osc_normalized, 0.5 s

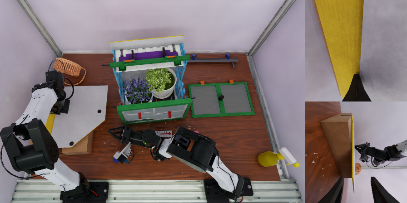R 229 190 88, 25 97 1, -1 -1 100, 51. L 338 467 86, 0 49 -87, 1 -87 -49, 0. Camera 9 11 875, 42 0 -91, -2 -100 -1

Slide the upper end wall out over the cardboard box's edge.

[0.000, 0.000, 0.000, 0.000, 0.000, 0.000, -0.13, 0.000, 0.000, 0.000, -0.001, 0.001, -0.002, 1.00]
